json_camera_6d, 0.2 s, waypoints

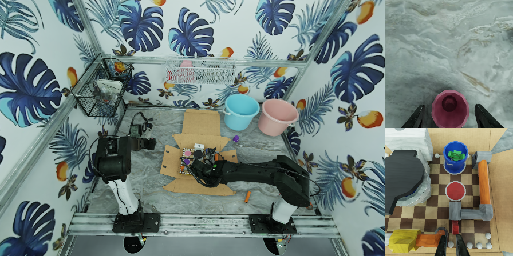R 80 216 842, 2 5 100, 100 9 -2, 12. L -257 87 990, 16 4 99, 96 21 -17, 58. Camera 854, 3 -64 -76
{"right": {"position": [0.080, 0.216, 0.842], "rotation": [0.091, -0.995, 0.046, 0.996, 0.090, -0.024], "gripper": 0.012}, "left": {"position": [-0.257, 0.087, 0.990], "rotation": [0.213, -0.977, 0.004, 0.964, 0.209, -0.166], "gripper": 0.058}}

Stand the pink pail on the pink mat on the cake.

{"right": {"position": [0.090, 0.208, 0.823], "rotation": [0.086, -0.995, 0.052, 0.996, 0.084, -0.037], "gripper": 0.012}, "left": {"position": [-0.258, 0.081, 0.997], "rotation": [0.216, -0.976, -0.007, 0.965, 0.214, -0.151], "gripper": 0.057}}
